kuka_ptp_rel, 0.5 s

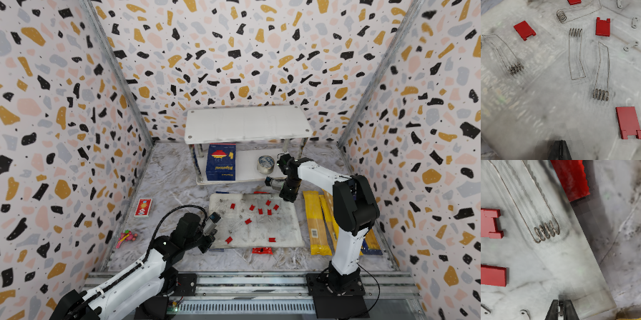R joints 21 112 79 -57 0 -42, 335 -172 53, 1 0 -100, 89 -46 1, 5. L joints -32 43 10 -12 11 12, 180 148 59, 48 -55 -69, -75 -66 0, 0. Camera -127 57 864, 65 -2 -76, -1 -100 1

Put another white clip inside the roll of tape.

R: PTP_REL {A1 5.86, A2 -8.24, A3 -8.50, A4 32.44, A5 11.11, A6 25.37}
R: GRIP(0.6)
L: PTP_REL {A1 0.07, A2 -0.05, A3 -0.01, A4 -0.04, A5 0.06, A6 0.05}
